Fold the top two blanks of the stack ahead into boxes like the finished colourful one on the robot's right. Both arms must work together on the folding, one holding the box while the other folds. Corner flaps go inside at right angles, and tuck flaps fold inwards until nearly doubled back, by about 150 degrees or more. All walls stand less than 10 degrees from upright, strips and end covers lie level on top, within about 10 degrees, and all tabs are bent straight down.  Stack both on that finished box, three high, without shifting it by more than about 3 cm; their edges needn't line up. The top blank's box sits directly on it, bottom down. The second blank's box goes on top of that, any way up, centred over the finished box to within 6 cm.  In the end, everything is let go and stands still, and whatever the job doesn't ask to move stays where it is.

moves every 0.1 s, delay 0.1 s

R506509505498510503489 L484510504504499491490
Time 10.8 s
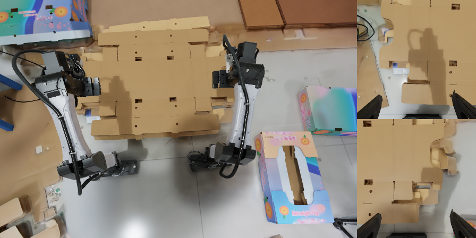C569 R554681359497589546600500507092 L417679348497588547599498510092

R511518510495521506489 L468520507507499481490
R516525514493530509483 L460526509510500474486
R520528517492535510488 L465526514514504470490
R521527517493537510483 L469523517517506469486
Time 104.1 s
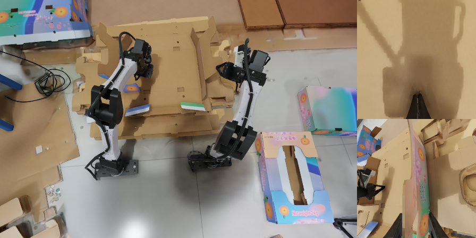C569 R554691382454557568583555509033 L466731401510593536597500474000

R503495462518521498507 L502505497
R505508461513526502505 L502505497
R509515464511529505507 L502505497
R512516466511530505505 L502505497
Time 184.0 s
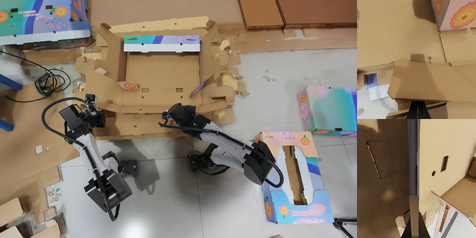C569 R519726347505569572499428570003 L419724343514569570599490489000

L511470534
L522472530499497499500
L528479525497496499500
L536488518496495498500
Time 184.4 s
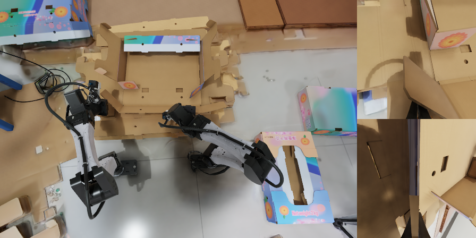C569 R519726347505570572499428570003 L425714353517570570599489487000

L539493514496494499500
L541502506496494499500
L541507502497493500500
L538515495498492500500
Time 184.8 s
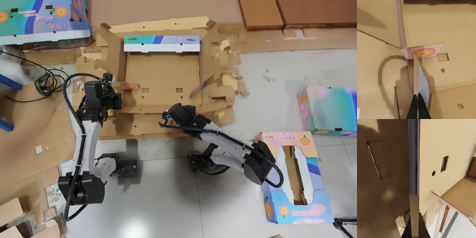C569 R519726347505570572499428570003 L441709357519570568598488485000

L536522488498492501500
L528535478496492501500
L522542473496492502500
L508534481497492502500
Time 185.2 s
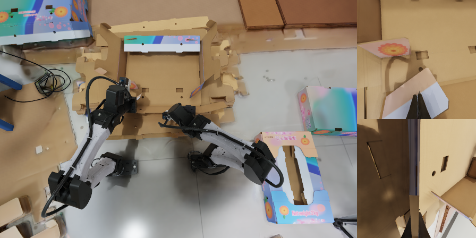C569 R519726347505570572499428570003 L456713353520570569598487485000

L498523490498493502500
L489501506498494502500
L486486516498497503500
L490486515499499503500
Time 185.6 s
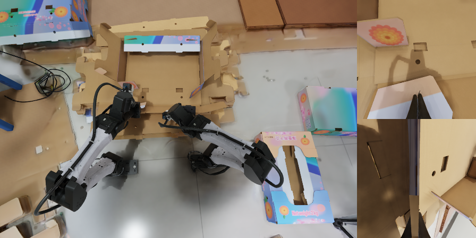C569 R519726347505570572499428570003 L457716351516571568599487491000

L498493510
L501505501498503502500
L501508501498502502500
L500507501498502502500
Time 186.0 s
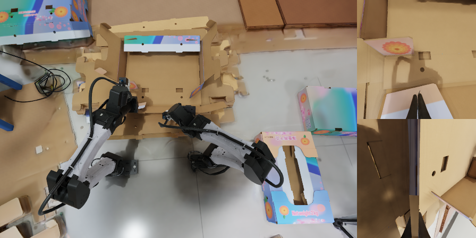C569 R519726347505570572499428570003 L455711354515570570599487492000

L500507501498502503500
L500506500498501502500
L500504500
L500502500
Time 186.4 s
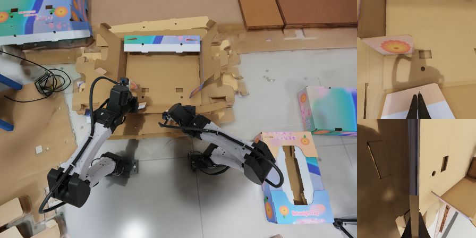C569 R519726347505570572499428570003 L455713354515572568599488491000

hold
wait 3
L502497503504506508514
L505493507508513516508
L506490511511517522506
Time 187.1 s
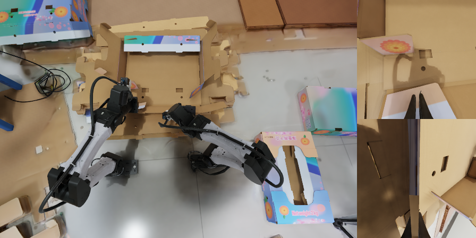C569 R519726347505570572499428570003 L455713354514571569599491488006

L506489513512519526500
L504487513513520528507
L504486514514520528506
L505484514514520528508
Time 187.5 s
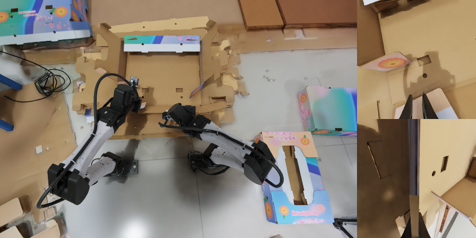C569 R519726347505570572499428570003 L457710358513566574594516470012

L505486513514520529506
L505487512513521529509
L505487511513521530506
L506490511513521530508
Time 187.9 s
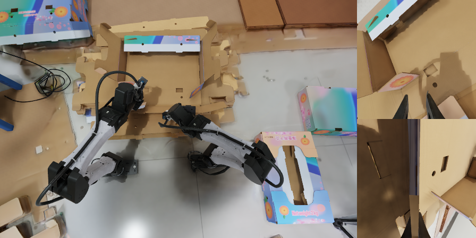C569 R519726347505570572499428570003 L459706363512558580578545456023

L508490512513521530506
L508493511512521530508
L508496511511521530506
L509497513512521530508
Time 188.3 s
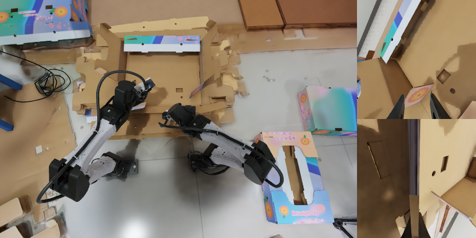C569 R519726347505570572499428570003 L461701367514549586552570451033

L511498515513521529506
L513502520514520529508
L513507524514519528506
L517520538516513523500
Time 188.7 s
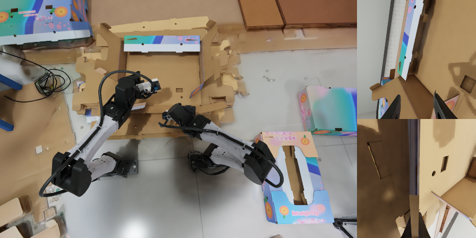C569 R519726347505570572499428570003 L466695375520537591521589459043

L521531551517508517500
L523543557516504513500
L521549558514502510500
L520543559515500507500
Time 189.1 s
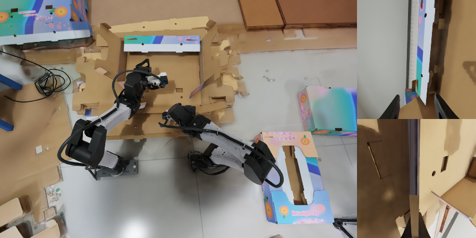C569 R519726347505570572499428570003 L474700395524514596505599484044

L521530563518500504500
L515514551512500502500
L507506537505499502500
R501499501 L500500500500500500500
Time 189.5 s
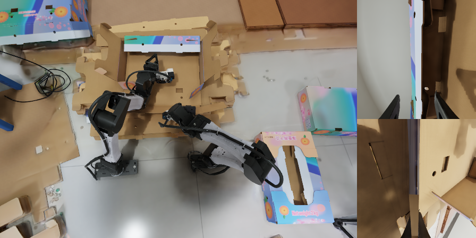C569 R519727346504570571499429570003 L480710411524502597501600498044

R501499501 L500500500500500500500
R501499501 L498502491
R501499501 L499493495
R501499501 L500493495
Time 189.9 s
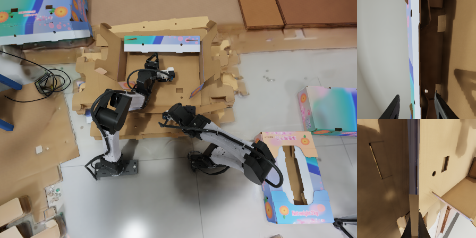C569 R519727346504570571499429570003 L480711413523503597500600497044

R501499501 L500492498497501498476
L500492502494501498476
L500483505494501496509
L501470508497501493520
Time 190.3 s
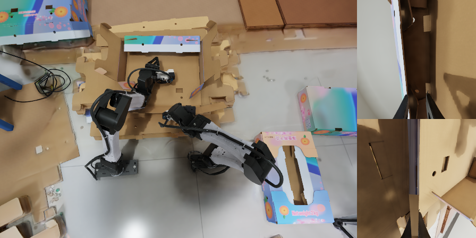C569 R519727346504570571499429570003 L481717413523513596496599487026

L501465515500501492514
L502467522502501492505
L502473525502501494500
L503484524501501495500
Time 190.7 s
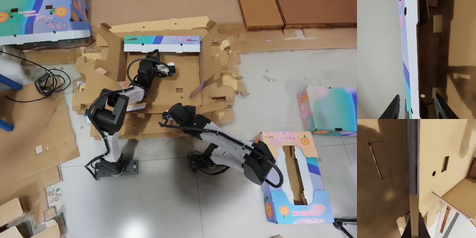C569 R519726347504570571499429570003 L481709419524515596499599485044

L503499520499501497500
L502507513498501497500
L501502510498500497494
L500494509499500497494
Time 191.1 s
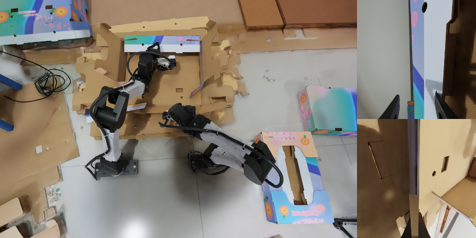C569 R519726347504570571499429570003 L482707425525514596500599486043

L499488510500500497489
L498488511500500497492
L498493508499500497500
L499499505499500497500
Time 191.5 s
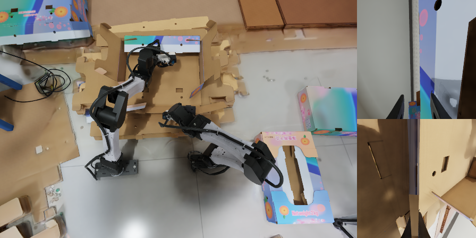C569 R519726347504570571499429570003 L482702427524513596500599486032

L500504502499501497500
L500504502499501497500
L500504502499500497467
L499504502499500497467
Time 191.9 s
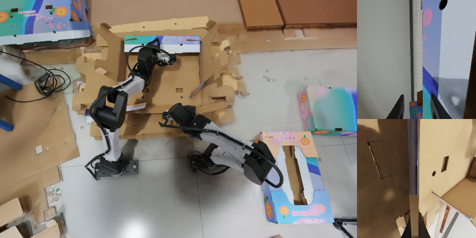C569 R519726347504570571499429570003 L482702428525513596500599486021

L499503502499500498490
L499501501
hold
hold
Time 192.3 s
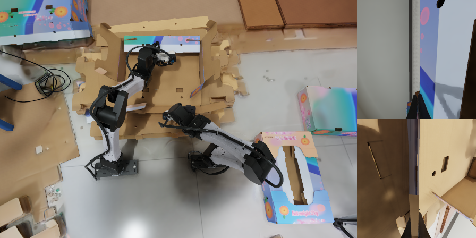C569 R519726347504570571499429570003 L482703428525514596502599485000

hold
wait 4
L499502490500500501514
L497503479500500501513
L495508469498499502522
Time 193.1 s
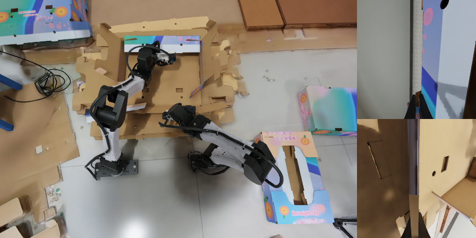C569 R519726347504570571499429570003 L482703428525513596503599486007

L495504462498499502514
L495494464501499501521
L496494467503499501515
L499507478502499501517
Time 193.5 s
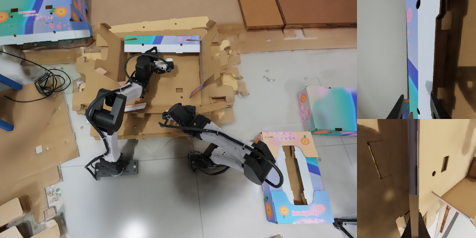C569 R519726347504570571499429570003 L479708420525516596502599483035

L500521487500499502511
L500518492499499502506
L501520493497499503500
L502519500496499504500
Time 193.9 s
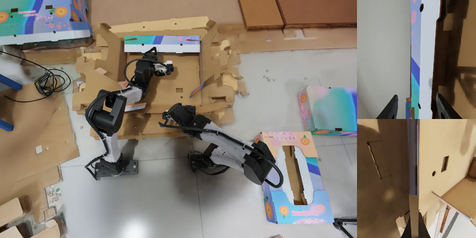C569 R519726347504570571499429570003 L479708418525511596503599488049

L503514508496499503500
L505510516497499503500
L506501521
L507498521
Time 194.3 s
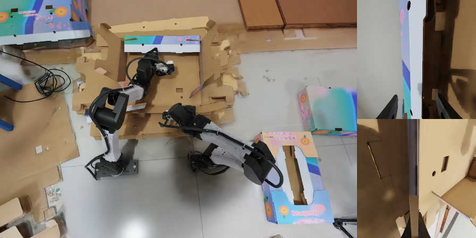C569 R519726347504570571499429570003 L480712421524515596502599484049

L506499521
L503502513
L500495507499499502494
L498488504499499502494
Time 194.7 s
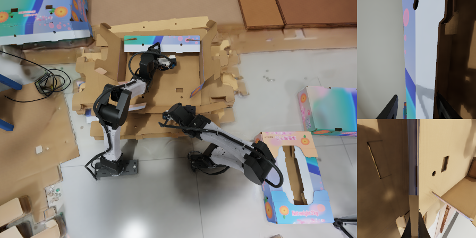C569 R519726347504570571499429570003 L483711428524515596502599484048

L497479504500500502489
L497474504501500501492
L497476502
L497476500504499501500
